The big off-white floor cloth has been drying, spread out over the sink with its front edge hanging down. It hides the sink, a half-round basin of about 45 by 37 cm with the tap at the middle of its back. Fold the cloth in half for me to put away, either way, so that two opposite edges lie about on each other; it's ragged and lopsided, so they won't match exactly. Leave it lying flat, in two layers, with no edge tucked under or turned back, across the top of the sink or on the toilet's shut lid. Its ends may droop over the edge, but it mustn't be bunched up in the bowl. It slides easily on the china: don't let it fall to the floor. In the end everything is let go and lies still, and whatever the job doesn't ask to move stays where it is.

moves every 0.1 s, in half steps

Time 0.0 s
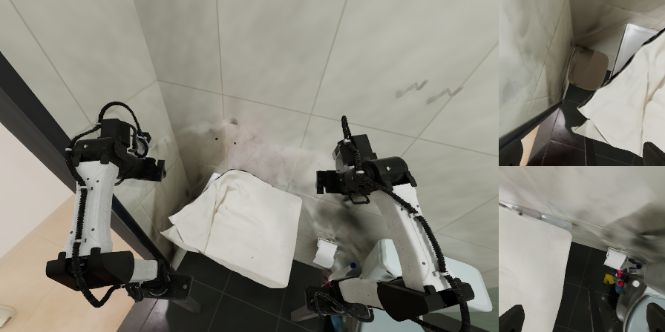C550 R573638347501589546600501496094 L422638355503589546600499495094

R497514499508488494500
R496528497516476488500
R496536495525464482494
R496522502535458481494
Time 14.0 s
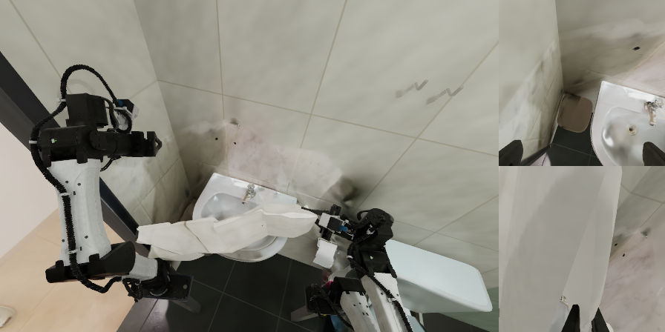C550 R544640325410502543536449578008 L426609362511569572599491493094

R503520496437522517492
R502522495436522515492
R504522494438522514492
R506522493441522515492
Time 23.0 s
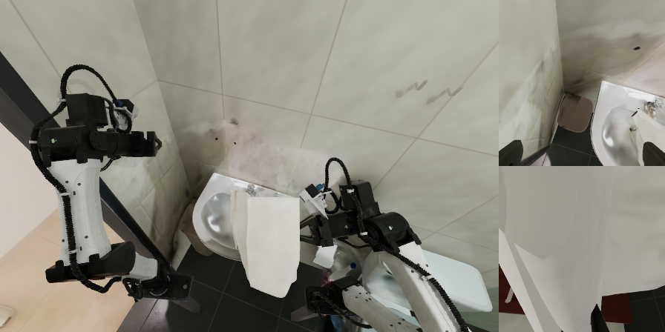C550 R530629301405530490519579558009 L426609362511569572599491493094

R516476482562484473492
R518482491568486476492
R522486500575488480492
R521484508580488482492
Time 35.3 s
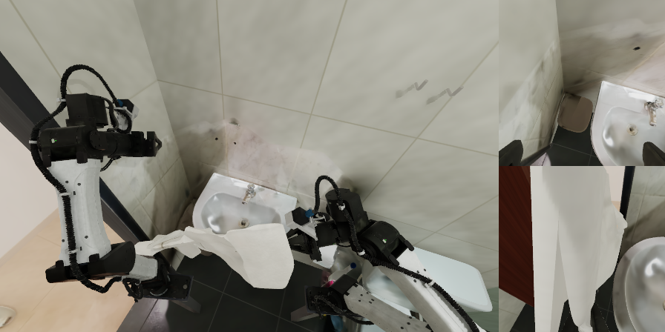C550 R524637298409541492499517599009 L426609362511569572599491493094

hold
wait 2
R502530504
R500560504497498499492
R501560506
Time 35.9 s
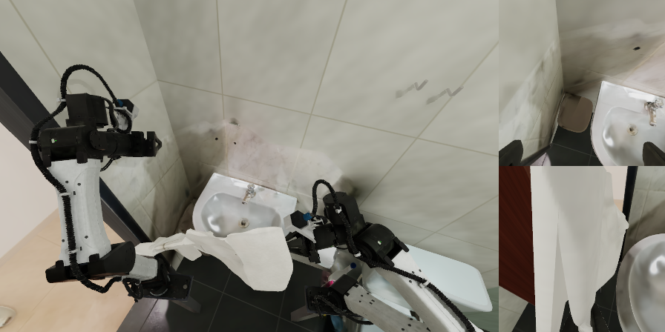C550 R524643297409541490498520598009 L426609362511569572599491493094

R501562511500498500492
R501562517504498505492
R503550516507498506492
R505554520503498505492
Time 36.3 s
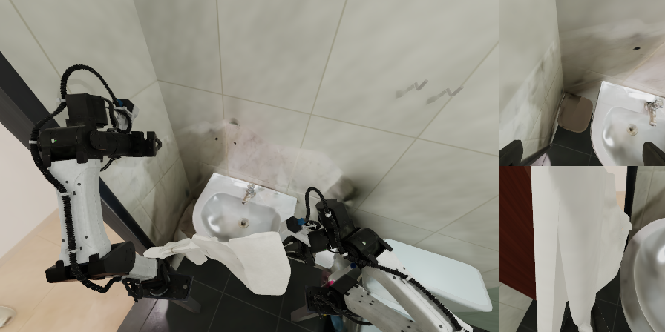C550 R525654298410542488499524597009 L426609362511569572599491493094

R507554523502496508492
R506546522500496509492
R508552527494498510492
R512558534489500510492
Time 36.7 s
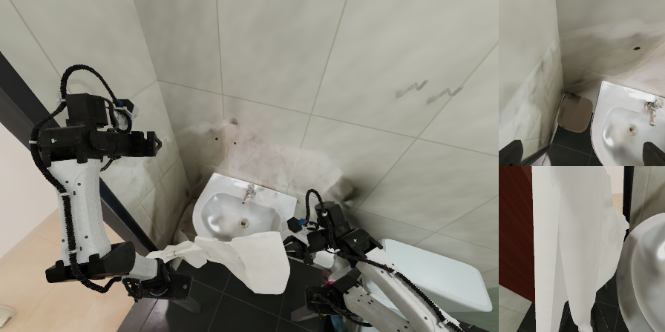C550 R526663302408538488499527596009 L426609362511569572599491493094

R511544528491500509492
R515546533483506510492
R520544537476510514492
R529554546467516518492
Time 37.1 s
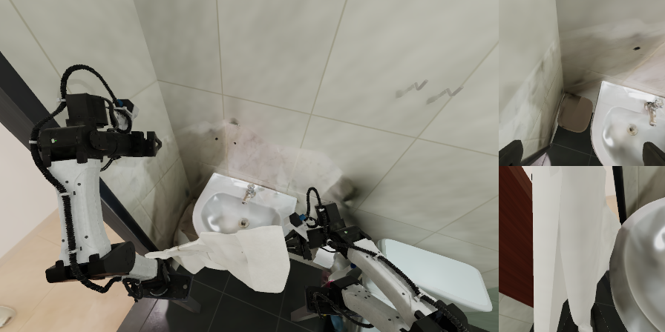C550 R529671309406533490504538592009 L426609362511569572599491493094

R532560549462516518492
R521542530474510515492
R520534524474512515492
R520532519471514514492
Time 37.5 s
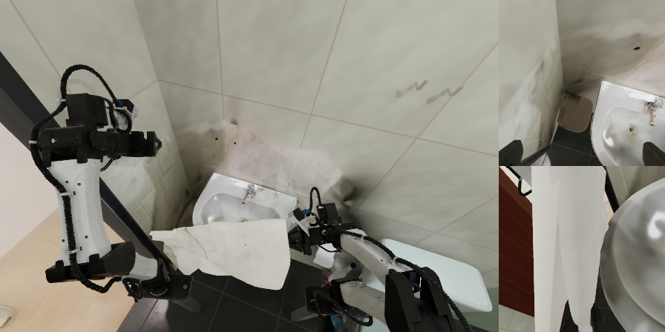C550 R533680315404527493509552585009 L426609362511569572599491493094

R528546527459520515492
R527552525450522515492
R527552520448524516492
R526548518448524516492
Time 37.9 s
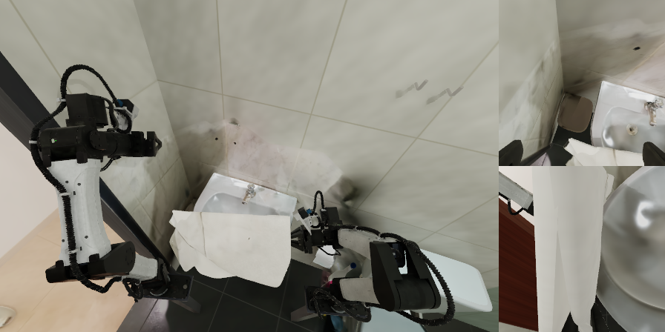C550 R537688320402521500515568572009 L426609362511569572599491493094

R526546517445524515492
R526546517445524515492
R524544513444526513492
R523544511444526513492
